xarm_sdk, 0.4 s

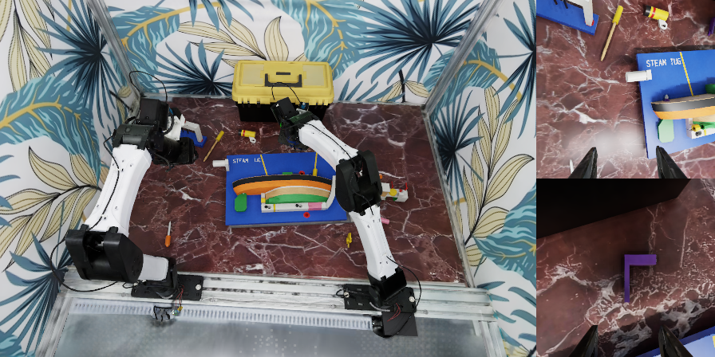R 506 -57 65, 49 -11 -86, -25 -97 -2, 47. L 312 258 224, 42 -23 -88, -2 -97 24, 47. Camera -179 10 979, 50 2 -87, 5 -100 1
right.set_servo_cartesian([505.9, -56.8, 65.0, -178.4, -30.2, -15.4])
right.set_gripper_position(431)
left.set_servo_cartesian([312.4, 257.9, 223.6, 164.6, -24.1, 5.1])
left.set_gripper_position(426)

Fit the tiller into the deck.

right.set_servo_cartesian([508.1, -56.8, 61.5, -178.8, -30.3, -15.5])
right.set_gripper_position(200)
left.set_servo_cartesian([312.2, 257.9, 223.5, 164.6, -24.0, 5.1])
left.set_gripper_position(424)
